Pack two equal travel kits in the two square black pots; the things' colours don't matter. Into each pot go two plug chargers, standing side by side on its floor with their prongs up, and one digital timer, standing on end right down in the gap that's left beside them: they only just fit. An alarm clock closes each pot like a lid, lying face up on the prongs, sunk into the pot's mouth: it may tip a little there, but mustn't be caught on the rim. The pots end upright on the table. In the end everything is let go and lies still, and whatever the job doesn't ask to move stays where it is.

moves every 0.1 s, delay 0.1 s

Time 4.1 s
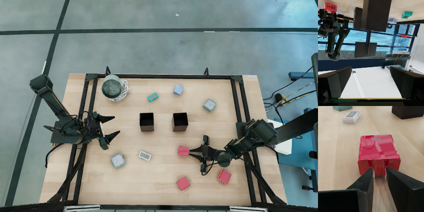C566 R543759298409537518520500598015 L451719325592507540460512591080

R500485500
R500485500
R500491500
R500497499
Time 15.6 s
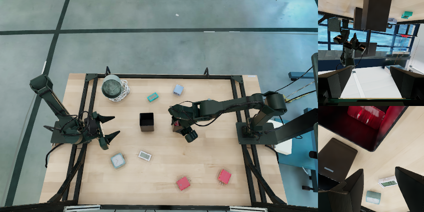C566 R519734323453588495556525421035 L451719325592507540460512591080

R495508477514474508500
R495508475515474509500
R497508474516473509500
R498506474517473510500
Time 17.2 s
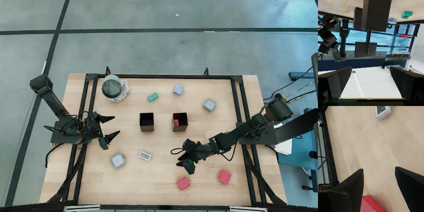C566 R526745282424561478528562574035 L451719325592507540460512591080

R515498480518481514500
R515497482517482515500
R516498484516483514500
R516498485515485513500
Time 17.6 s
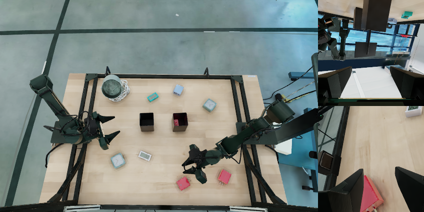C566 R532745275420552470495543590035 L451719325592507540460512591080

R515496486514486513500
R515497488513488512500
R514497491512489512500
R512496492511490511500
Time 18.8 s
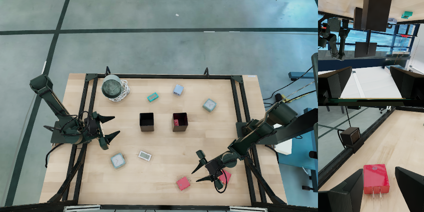C566 R543742267417537458455499589035 L451719325592507540460512591080

hold
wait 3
R499505499
R498512499
R498514499
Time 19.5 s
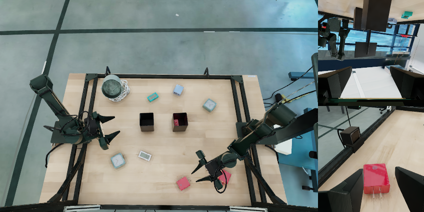C566 R543744266417537458454499589035 L451719325592507540460512591080

R499510499
R498510499
R498513498
R497514498
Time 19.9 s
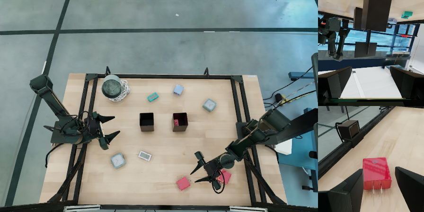C566 R543749266417537458455499589035 L451719325592507540460512591080

R497509499
R497510500
R498512499
R498514498
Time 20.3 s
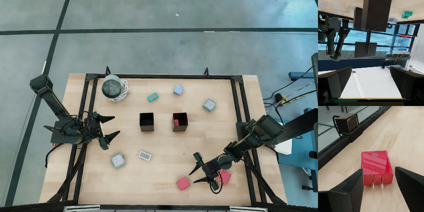C566 R542753266417537458455499589035 L451719325592507540460512591080

R498510499
R497510499
R496511498
R496514497
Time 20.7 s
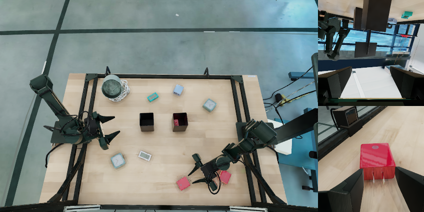C566 R541758265417537458455500589035 L451719325592507540460512591080

R496514498
R497508499
R499502500500500500464
R500501499500500500464
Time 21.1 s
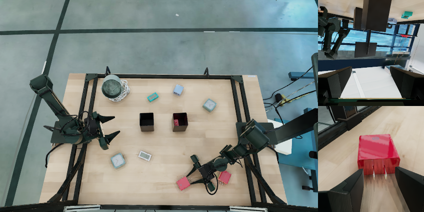C566 R540762265417537458455500589029 L451719325592507540460512591080

R499500500500500500477
R499499500500500500486
R499500500500500500486
R500500500500500500486
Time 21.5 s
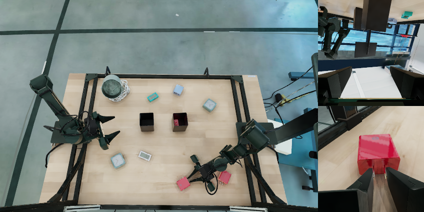C566 R540762265417537458454500589015 L451719325592507540460512591080

R500494500
R500488501
R501485501
R501485500
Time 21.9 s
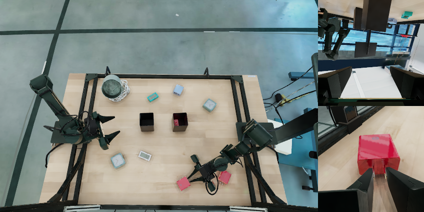C566 R540759265417537458455500589015 L451719325592507540460512591080

R500485500
R501485500
R500485500
R500485500
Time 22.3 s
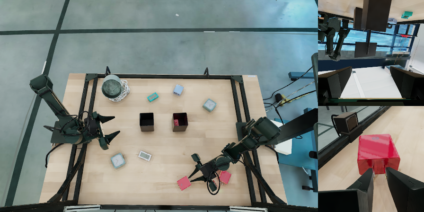C566 R540753265417537458455500589015 L451719325592507540460512591080

R500491500
R500497499
hold
hold
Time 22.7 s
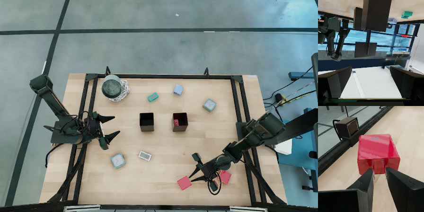C566 R540751265417538458455500589015 L451719325592507540460512591080

hold
R497500500498501499490
R495500500497502497490
R492500500495503496490
R489500500494504495490
R486500500492506494490
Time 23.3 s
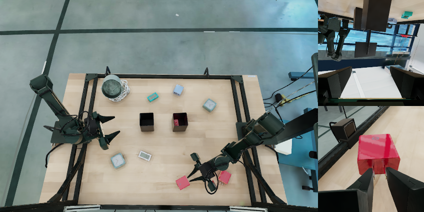C566 R537751265417539459458505590015 L451719325592507540460512591080

R484499501491507493490
R481499502490508491490
R479500503489509490490
R477498503487510490490
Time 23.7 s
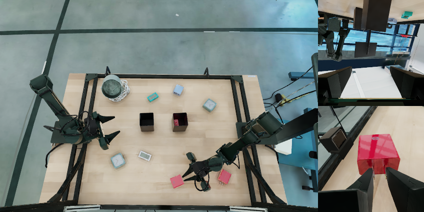C566 R531751265417542463469521593015 L451719325592507540460512591080

R476497505485512490490
R475496507484513489490
R473495509484514489490
R471495511483514488490
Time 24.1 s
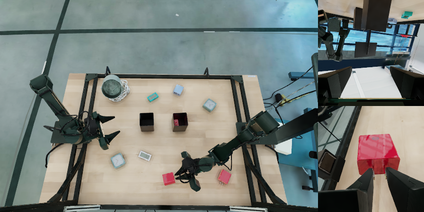C566 R521750267418547468490543590015 L451719325592507540460512591080

R472495512482515488490
R471492514481516488490
R472492516481518487490
R472490518480519487490
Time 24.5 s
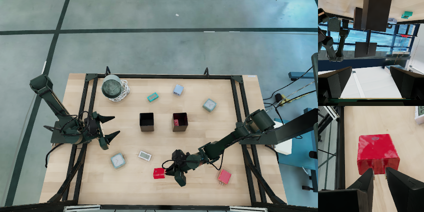C566 R510747272420553474517563576015 L451719325592507540460512591080

R473489520480519488490
R473488523479520488490
R474485525479521489490
R476485526479521489490
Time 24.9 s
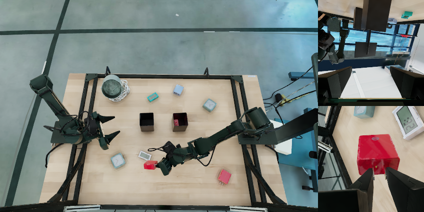C566 R499743280422560480547575547015 L451719325592507540460512591080

R479485527478522489490
R480484529478522489490
R483483529479522490490
R485482531479523490490
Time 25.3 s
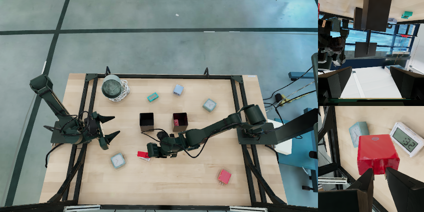C566 R490736291426566486566575505015 L451719325592507540460512591080

R487481532479524491490
R489482531479524491490
R492482532480523492490
R495482532481523493490
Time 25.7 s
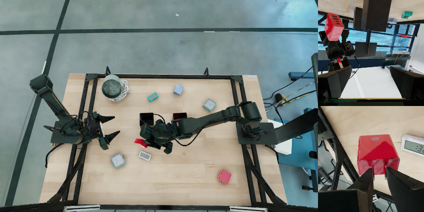C566 R484728304431572491569562462015 L451719325592507540460512591080

R497482531482523493490
R498482530482522493490
R500483528483521494490
R502482527484521495490
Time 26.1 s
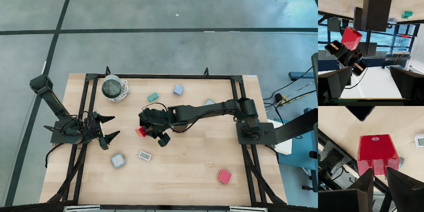C566 R482721317435576494556542429015 L451719325592507540460512591080

R504484526485521495490
R505485525486519495490
R506487522486517496490
R506486520488516497490
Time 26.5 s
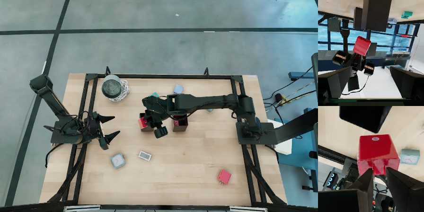C566 R483714328439579497535523409015 L451719325592507540460512591080

R506488518489515497490
R506489515490514497490
R506492514492512497490
R505493511494510498490
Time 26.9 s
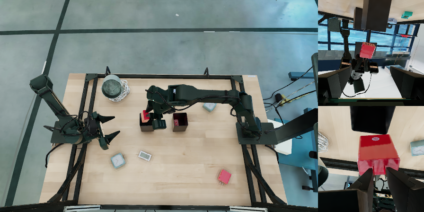C566 R485710335442581498515508401015 L451719325592507540460512591080

R504494508495507499490
R503495505496505499490
R501497503497503499490
hold
